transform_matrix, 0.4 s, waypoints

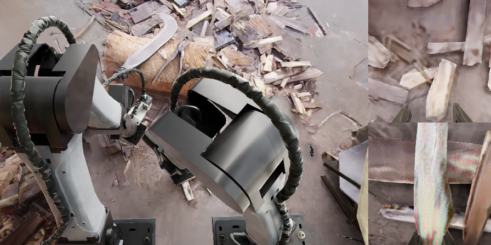R 184 16 29, 7 4 -100, -91 -41 -8, 22. L 309 155 26, 25 -4 -97, -53 -85 -10, 45. Camera 63 11 725, 36 -3 -93, -3 -100 2
right matrix: 0.409 -0.910 0.067 0.184 -0.913 -0.406 0.044 0.016 -0.013 -0.079 -0.997 0.029; gripper: 0.022
left matrix: 0.813 -0.525 0.253 0.309 -0.533 -0.845 -0.043 0.155 0.237 -0.100 -0.966 0.026; gripper: 0.045

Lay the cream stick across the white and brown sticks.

right matrix: 0.410 -0.910 0.052 0.182 -0.912 -0.409 0.040 0.014 -0.015 -0.064 -0.998 0.024; gripper: 0.000
left matrix: 0.813 -0.532 0.237 0.304 -0.538 -0.842 -0.041 0.155 0.221 -0.095 -0.971 0.017
